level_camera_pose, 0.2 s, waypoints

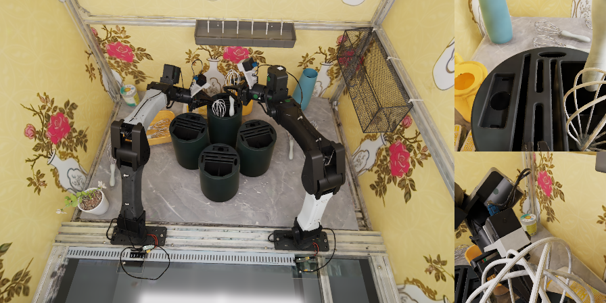R 15 604 663, -88 14 46, 48 10 87, 45. L -62 717 695, 91 39 13, 11 7 -99, 2. Camera 941, 1 85 53, 100 -1 0
R504651416412514546548510587045 L484679424591539513511507401002

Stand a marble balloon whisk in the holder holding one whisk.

R505670414413511548549506587000 L484686423588547512515498401001
